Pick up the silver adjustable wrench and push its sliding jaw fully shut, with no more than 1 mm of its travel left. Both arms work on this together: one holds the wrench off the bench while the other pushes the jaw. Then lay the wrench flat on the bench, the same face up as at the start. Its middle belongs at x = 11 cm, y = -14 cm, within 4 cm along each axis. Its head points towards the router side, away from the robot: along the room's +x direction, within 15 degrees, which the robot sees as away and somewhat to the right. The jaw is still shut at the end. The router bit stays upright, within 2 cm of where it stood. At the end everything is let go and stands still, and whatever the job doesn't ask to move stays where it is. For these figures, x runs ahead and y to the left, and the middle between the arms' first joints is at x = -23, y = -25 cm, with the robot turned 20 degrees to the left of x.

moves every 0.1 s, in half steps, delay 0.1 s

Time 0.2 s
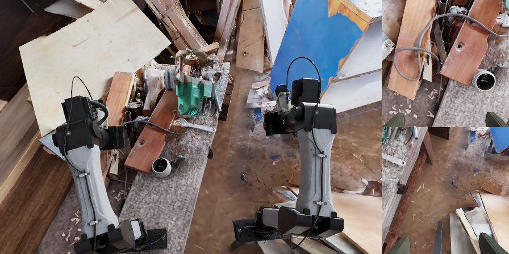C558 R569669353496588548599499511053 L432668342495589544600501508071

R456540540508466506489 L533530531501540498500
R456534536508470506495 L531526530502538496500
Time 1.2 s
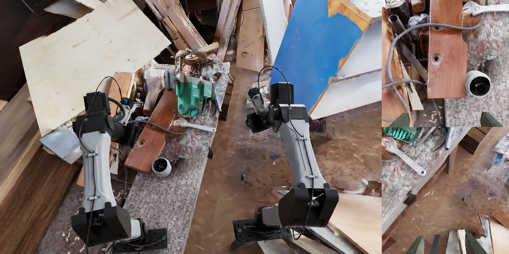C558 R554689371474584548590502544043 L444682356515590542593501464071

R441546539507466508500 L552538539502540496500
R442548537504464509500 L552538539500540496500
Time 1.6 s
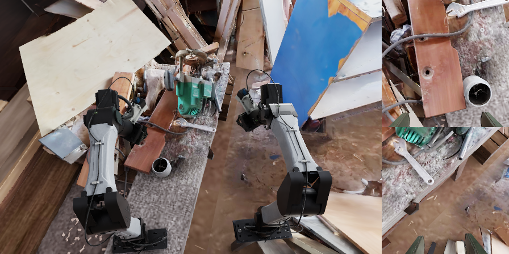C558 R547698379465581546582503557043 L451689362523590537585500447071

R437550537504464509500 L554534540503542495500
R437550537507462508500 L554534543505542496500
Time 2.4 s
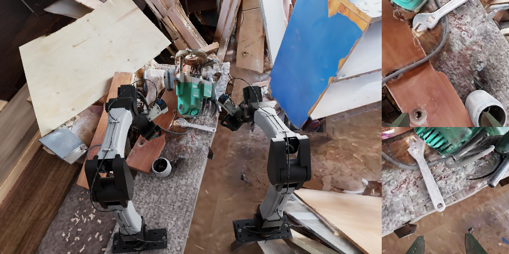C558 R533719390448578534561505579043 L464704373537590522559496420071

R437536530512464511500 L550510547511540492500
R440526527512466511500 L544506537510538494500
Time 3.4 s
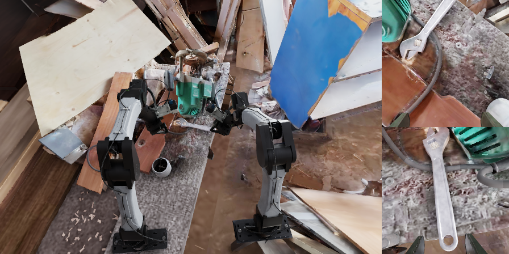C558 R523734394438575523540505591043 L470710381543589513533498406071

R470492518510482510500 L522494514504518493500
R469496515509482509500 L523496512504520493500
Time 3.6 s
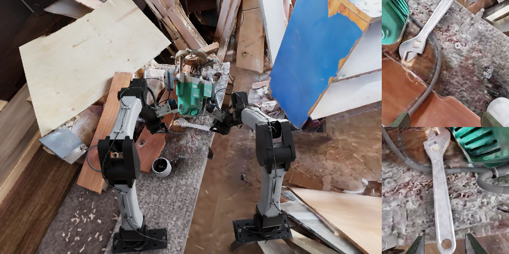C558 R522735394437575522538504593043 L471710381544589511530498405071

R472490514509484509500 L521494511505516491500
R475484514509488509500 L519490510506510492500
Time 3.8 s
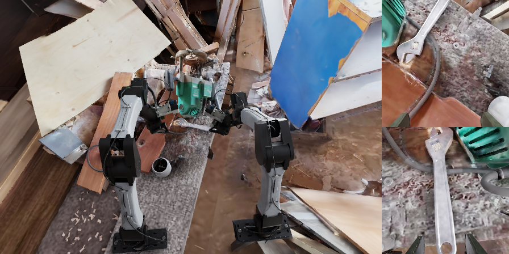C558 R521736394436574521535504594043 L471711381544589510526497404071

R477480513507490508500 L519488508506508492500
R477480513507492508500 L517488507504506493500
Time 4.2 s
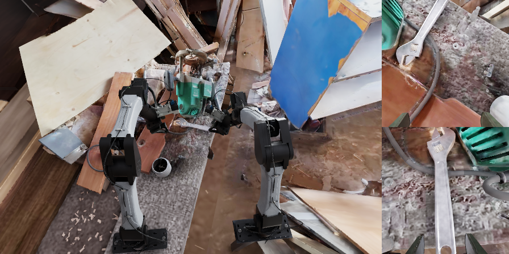C558 R521736395435574521534503594043 L471711381545589510525498403071

R480482512505494507500 L517488507504504493500
R480482512505494507500 L517488507504504493500
R480482512505494507500 L517488507504504493500
R480482512505494507500 L517488507502504492500
R480482512505494507500 L517488507502504492500
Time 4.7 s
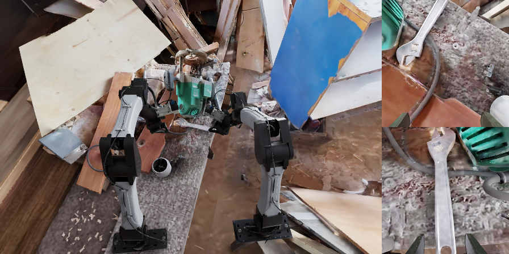C558 R521736395435574521534503594043 L471710382545589510524498403071

R480482512505494507500 L515490506503502495500
R484486509504494505500 L513494505
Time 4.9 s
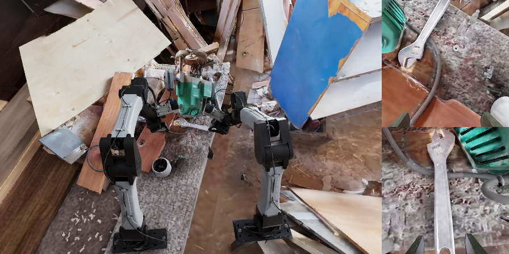C558 R520735396434572521533503594043 L472710382546588510524499403071

R488492505503496504500 L512496504
R495498502 L510496503
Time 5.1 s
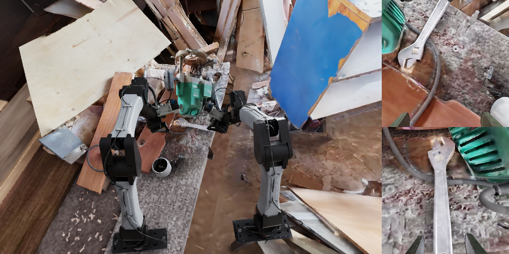C558 R519734396433571521532502595043 L472710382546588510524499403071

L508496502
L508496502
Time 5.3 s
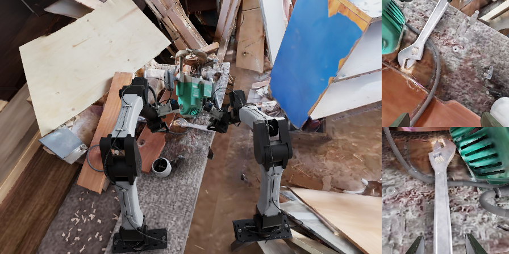C558 R518734396433571521531502595043 L472710382546588510524499403071

L510496503
L508496502
L508496502
L510496503
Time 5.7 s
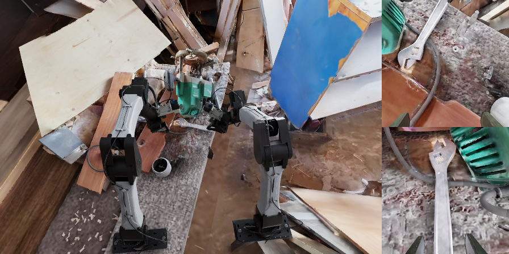C558 R518734396433571520531502595043 L472710382546588510524499403071

L510496503
L508496502
L510496503
L510496503
L508496502
R487510502 L508496502
R478520502 L510496503
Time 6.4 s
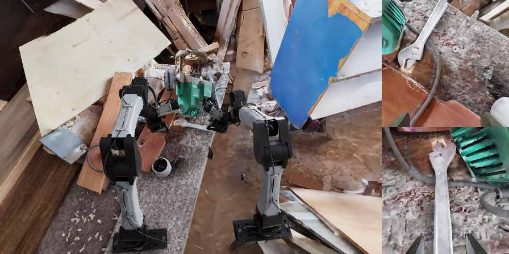C558 R518734396433571520531502595043 L472710382546588510524499403071

R476524503 L510496503
R483526502 L510496503
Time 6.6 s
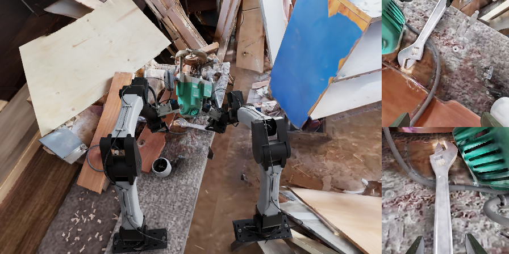C558 R515736397432570520529501596043 L472710382546588510524499403071

R492526502496504498500 L508496502
R495524504496506498500 L510496503
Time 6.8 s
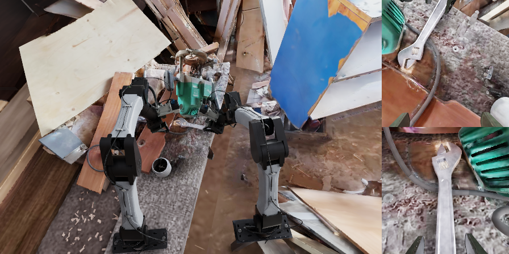C558 R514737397432570520528501596043 L472710382546588510524499403071

R495522504496506498500 L508496502
R495520502495506497500 L508496502
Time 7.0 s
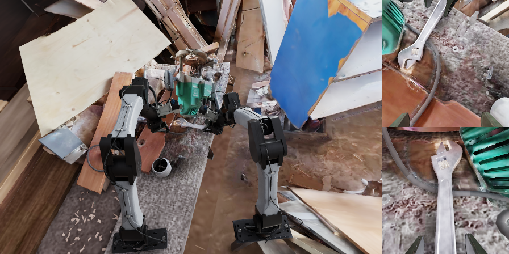C558 R513739397431570520528501596043 L472710382546588510524499403071

R499516502496506495500 L507496504
R500516504497506496500 L507496504
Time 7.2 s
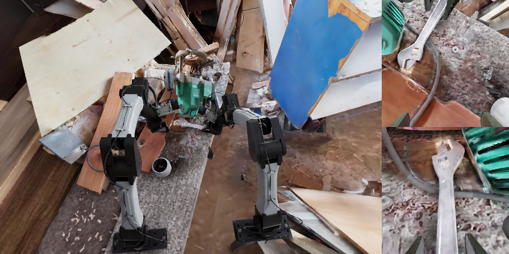C558 R512740396432571518528502596043 L472710382546588510524499403071

R501516507499508497500 L507496504
R502514508499508497500 L507496504
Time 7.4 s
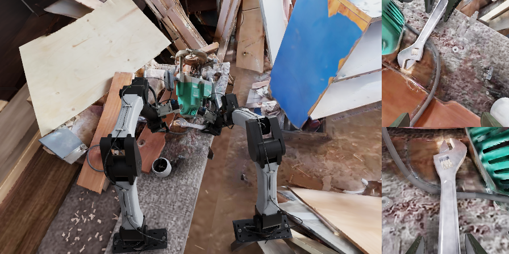C558 R511740397431570519528501596043 L472710382546588510524499403071

R505512503496508495500 L507496504
R509512500496506495500 L505496503
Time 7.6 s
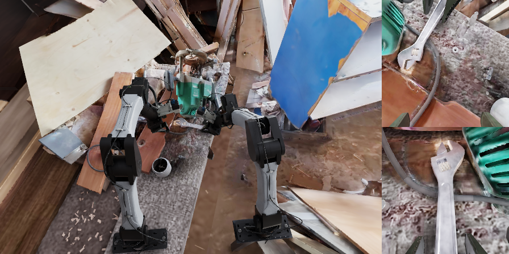C558 R511741397431570519528501596043 L473709382546588510523499403071

R508510502496506495500 L504498502
R508510502497506496500
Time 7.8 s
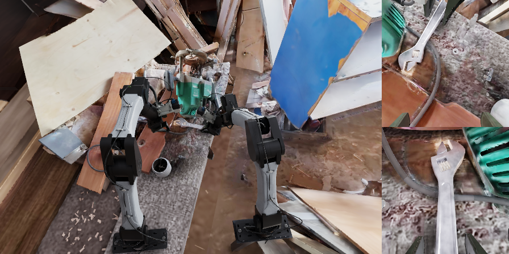C558 R511741397431570519528501596043 L473709382547588510523499403071

R508508502497506496500
R508508502497506496500
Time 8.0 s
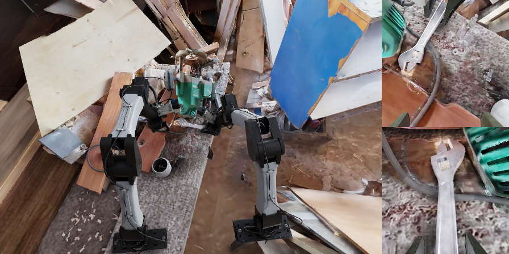C558 R511741397431570519528501596043 L473709382547588510523499403071

R508508502497506496500
R508508502497506496500
R508506502497506496500
R508508502497506496500
R508506502497506496500
R506506501497506496500
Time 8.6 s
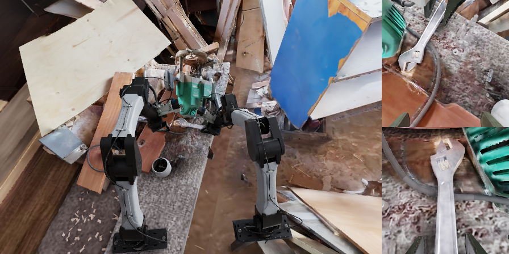C558 R511741397432570519529501596043 L473709382547588510523499403071

R506506501497506496500
R506506501497504496500
R507506499
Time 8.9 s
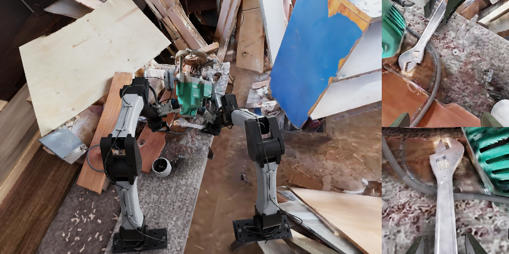C558 R511741397432571520529502596043 L473709382547588510523499403071

R506506501
R506506501
R506506501
R506504501
R506504501
R506504501
R504504500
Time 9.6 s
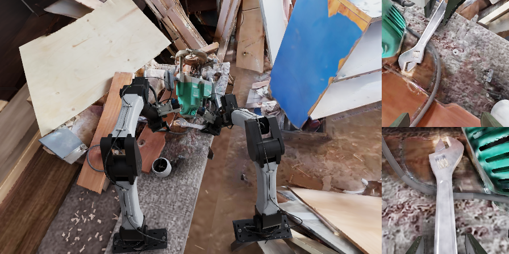C558 R511742398432571520529501596043 L473709382547588510523499403071

R504504500
R504502500
R503502499498504499460
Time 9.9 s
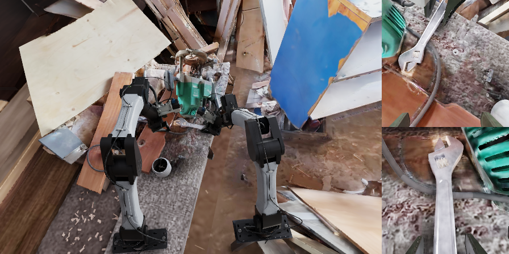C558 R511742398432571520529501596043 L473709382547588510523499403071

R503502499498504499460
R503502499498504499481
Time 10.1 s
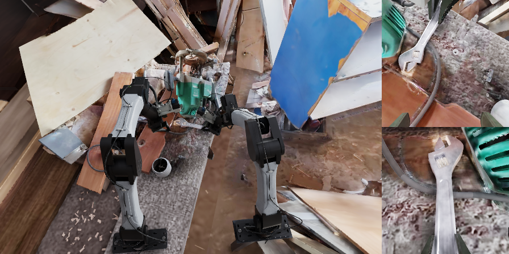C558 R511742398433571520530502596021 L473709382547588510523499403071

R503502499498502499480
R503502499498502499480
R504502500
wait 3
R497454501506498506490
R490406502517494511490
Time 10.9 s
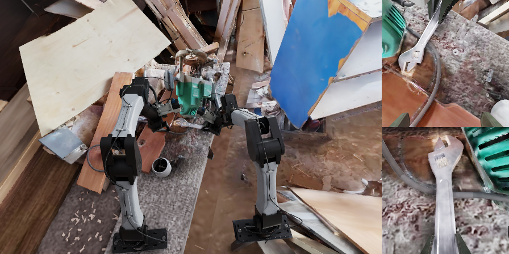C558 R512742398433571520530502595021 L473709382547588510523499403071

R490388490517488516490
R489370478519482519490
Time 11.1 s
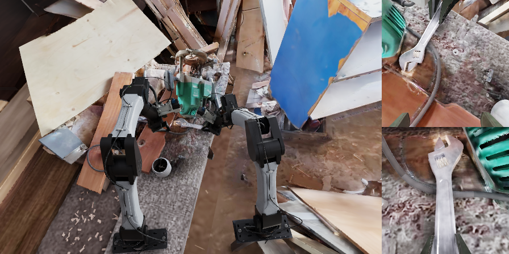C558 R512741396433572518530504595021 L473709382547588510523499403071

R493360471524476524490
R496358464526472528490
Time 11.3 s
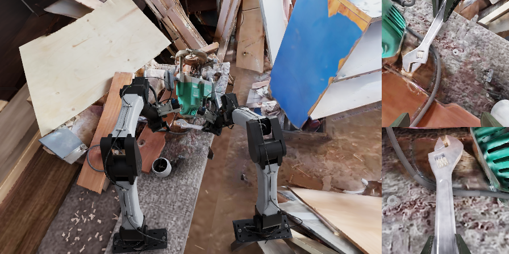C558 R511736393431571515526504596021 L473709382547588510523499403071

R508372450525476525490
R523388440524480524490
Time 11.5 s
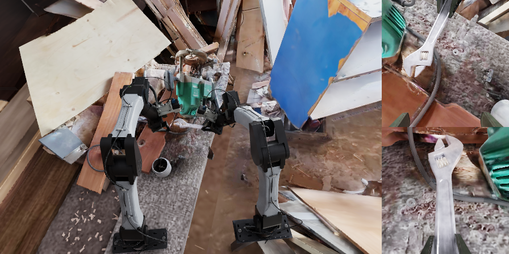C558 R512729391428568514521502598021 L473709382547588510523499403071

R529404429519484519490
R523414431516488517490
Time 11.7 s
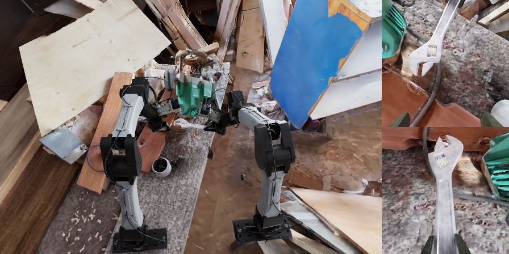C558 R515725386427567513519501598021 L473709382547588510523499403071

R512426448515490515490
R506432460514492516490
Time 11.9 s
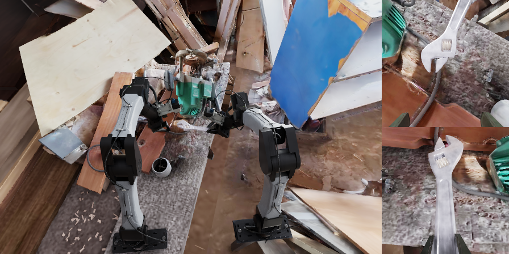C558 R517723382426567513518500598021 L473709382547588510523499403071

R504438466512492516490
R504458471509494514490
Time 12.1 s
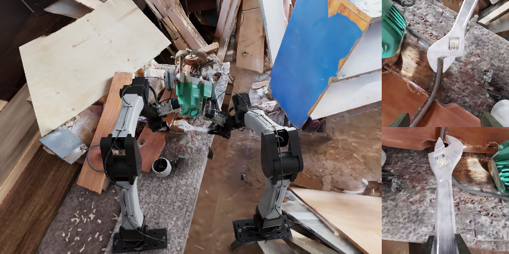C558 R517721380426566513517500599021 L473709382547588510523499403071

R503470477505494512490
R501478480505494512490
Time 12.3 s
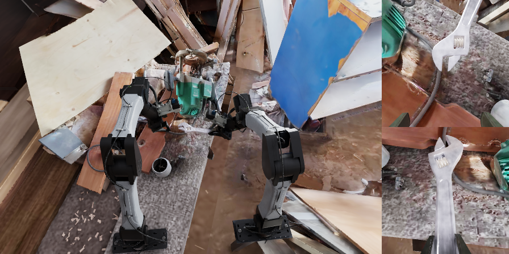C558 R518722379426566512517501599021 L473709382547588510523499403071

R500478484505496512490
R500484484503496511490
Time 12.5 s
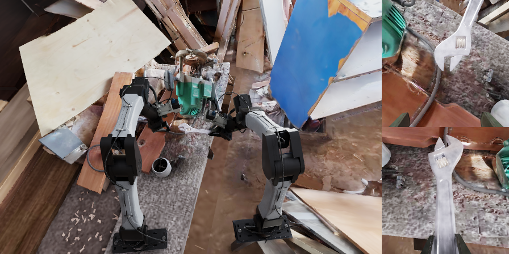C558 R518722378426567512517501599021 L473709382547588510523499403071

R500486487502496510490
R499488488502496510490
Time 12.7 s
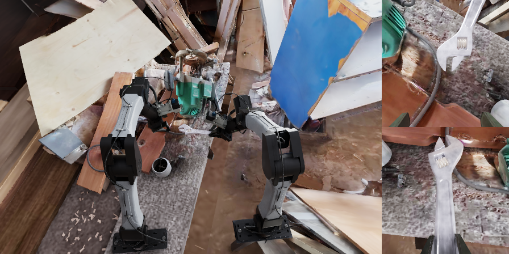C558 R518723378426567511517502599021 L473709382547588510523499403071

R501494489500498509490
R501496489500498509490
R501494489500498509490
R500494487500498509490
R502494488500498509490
R501494489500498509490
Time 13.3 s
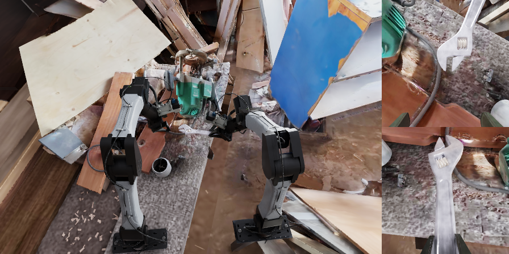C558 R518723378427567511517502599021 L473709382547588510523499403071

R501492489502498510490
R501492489502498510490
R501492489500498509490
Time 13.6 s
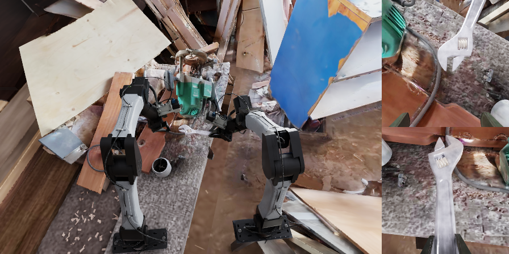C558 R518723378427567511517502599021 L473709382547588510523499403071

R500490491502498510490
R499488493502498508490
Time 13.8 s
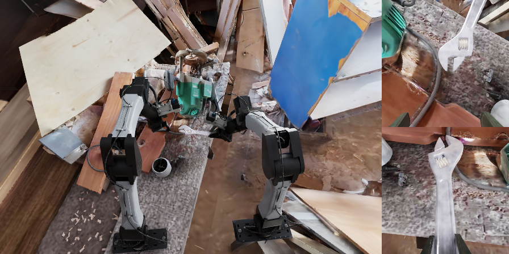C558 R518724377427567511516502599021 L473709382547588510523499403071

R500490491502498508490
R500490491502498510490
R500488491502496510490
R500488491502496510490
R499488493502496510490
R499488493502498510490
R499486493502498510490
R499486493502498510490
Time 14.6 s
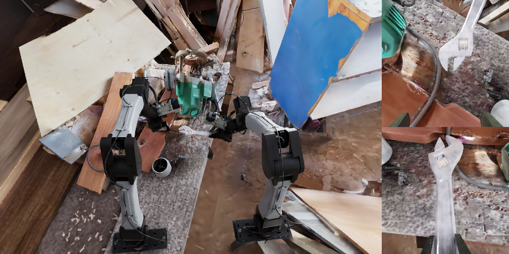C558 R518724377427567511516503599021 L473709382547588510523499403071

R499486493503498511490
R499486493503498511490
R499486493502498510490
R499486493502498510490
R499486493503498511490
R499486493502498510490
R499486493502498510490
R499486493503498511490
R499486493502498510490 L510512503499512502500
R499486493502498510490 L521526507498522504500
R499486493502498510490 L536544513500534504500
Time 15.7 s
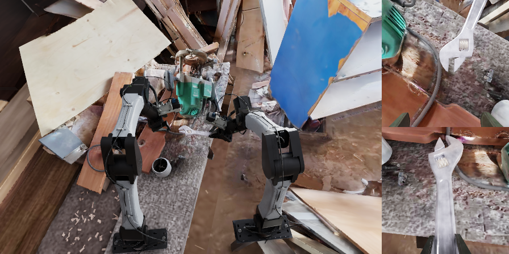C558 R518724377427567511516503599021 L475710383547588508520498402071

R499486493503498511490 L541552513502536505500
R499486493503498511490 L529540509504530505500
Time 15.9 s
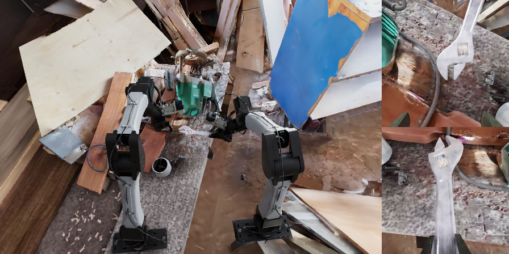C558 R518724377427567511516503599021 L479715384547588502511497401071

R499486493502498510490 L524530506505528507500
R499486493502498510490 L518520505505526507500
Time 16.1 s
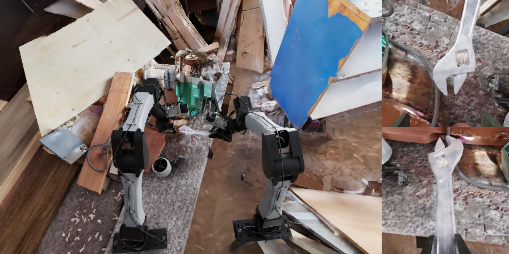C558 R518724378427567511516502599021 L481718384547588499505496400071

R499486493502498510490 L518522505505526507500
R499486493502498510490 L512522502503522506500
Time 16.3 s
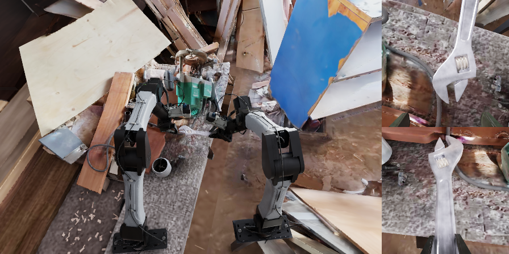C558 R518724378427567511516502599021 L484719385546588497499497400071

R499486493502498510490 L509520500503518506500
R499486493502498510490 L507516499503514506500
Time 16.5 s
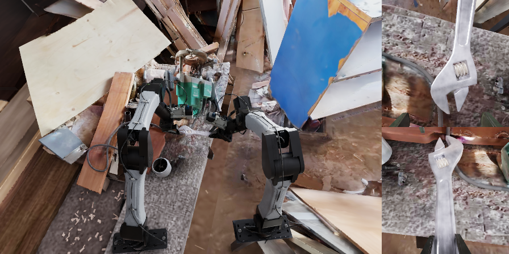C558 R518724378427567511516502599021 L485721385546589495494497400071

R499486493503498511490 L508512498503512506500
R498486492502496510490 L508512498503510506500
